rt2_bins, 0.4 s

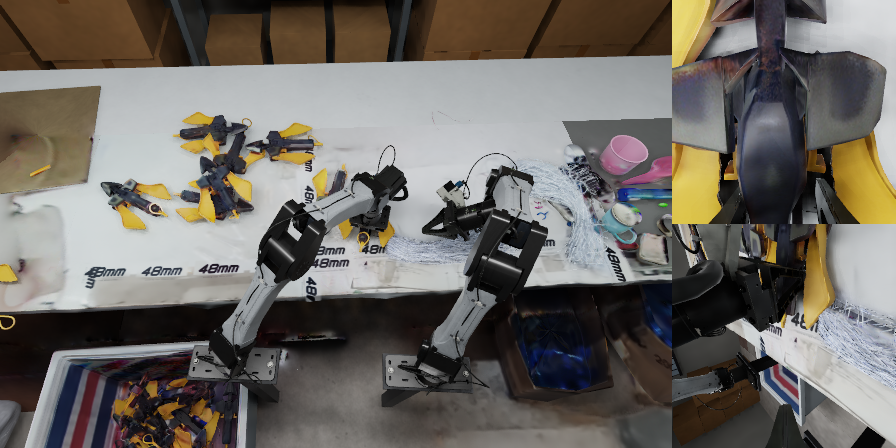R 317 -224 131, 0 80 -60, -1 -60 -80, 0. L 394 -88 18, 23 -4 -97, -16 -99 0, 45. Camera -154 -6 969, 49 1 -87, 4 -100 1

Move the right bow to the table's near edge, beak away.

0 128 128 128 128 128 128 255 127 127 128 128 127 127 255
